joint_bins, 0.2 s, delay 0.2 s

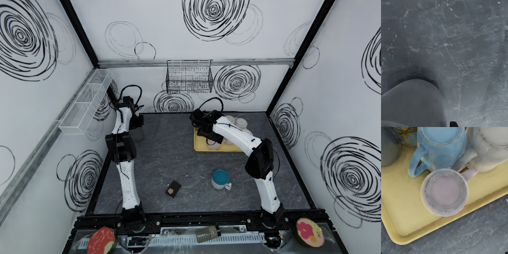R joints 40 124 122 -78 27 66, 396 -68 173, 41 -25 -87, -47 -88 3, 94. L joints 10 142 137 -67 7 4, 546 383 95, 32 -7 -95, 8 -99 10, 12. Camera -131 69 875, 65 -2 -76, -3 -100 0

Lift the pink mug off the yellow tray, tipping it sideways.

122 127 106 155 127 121 255 128 127 126 129 128 128 108
